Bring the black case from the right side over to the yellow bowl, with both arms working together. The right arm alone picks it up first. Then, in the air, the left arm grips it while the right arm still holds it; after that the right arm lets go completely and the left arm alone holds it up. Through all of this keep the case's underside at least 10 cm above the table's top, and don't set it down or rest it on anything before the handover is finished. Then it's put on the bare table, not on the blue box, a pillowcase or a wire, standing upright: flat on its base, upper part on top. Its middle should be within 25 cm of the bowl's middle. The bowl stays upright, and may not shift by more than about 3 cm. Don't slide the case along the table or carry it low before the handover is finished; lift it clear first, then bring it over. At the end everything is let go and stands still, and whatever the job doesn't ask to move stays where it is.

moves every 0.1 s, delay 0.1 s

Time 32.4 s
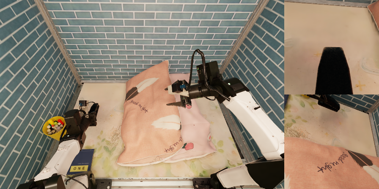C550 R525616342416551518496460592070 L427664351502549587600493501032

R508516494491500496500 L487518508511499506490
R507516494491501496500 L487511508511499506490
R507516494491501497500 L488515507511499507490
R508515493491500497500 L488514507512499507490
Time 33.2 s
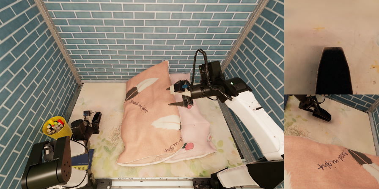C550 R526616342416551518496460592070 L425685350504550587600492500032

R506516494491500497500 L488503505511498507490
R506516494491501497500 L489500504510498507490
R506516494491501497500 L489497504510498506490
R506516494491500497500 L490499501507498506490
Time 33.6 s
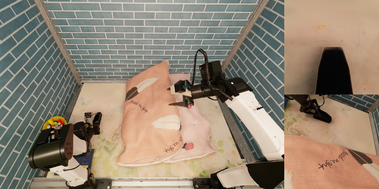C550 R527616342416551518496460592070 L424690352503546589600493500032

R505517495491500496500 L491501499506498505490
R505518495490500496500 L491503498505498505490
R505518495490501496500 L491504497504498505490
R505518495490501496500 L491505496502497504490
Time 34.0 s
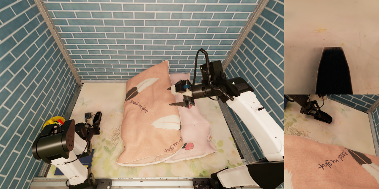C550 R527615342416551518496460591070 L424690353503542591600494499032

R504519495490501496500 L492506495501497504490
R504519495490501496500 L492506494501497504490
R505519495490501496500 L492506494500497504490
R504519495490501496500 L492505493500497504490
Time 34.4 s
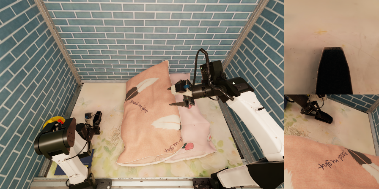C550 R527615342416551518496460591070 L424691353503541591600495499032

R504519496490501496500 L492505493499497503490
R504519495490501496500 L492505493499497503490
R504519495490501496500 L492505493499497503490
R505519496490501496500 L492505493499497503490
R504519495490501496500 L492505493499497503490
R504519495490501496500 L493505494499497503490
R505519495490501496500 L495505496499498503490
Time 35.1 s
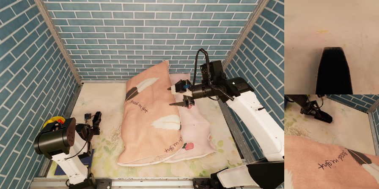C550 R527615342416551518496460591070 L423691352502540592600496499032

R504519495490501496500 L496504497
R504519495490501496500 L496504497
R504519495490501496500 L497504497
R504519495490501496500 L497504498
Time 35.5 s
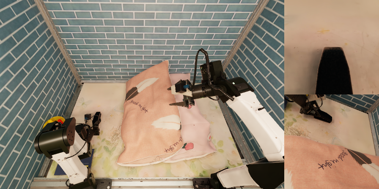C550 R527615342416551518496460591070 L423691352502540592600498499032

R505519495490501496500 L497504498
R504518496491500497500 L497504498
R504516498492500497500 L497504498
R503515499493500497500 L497504498
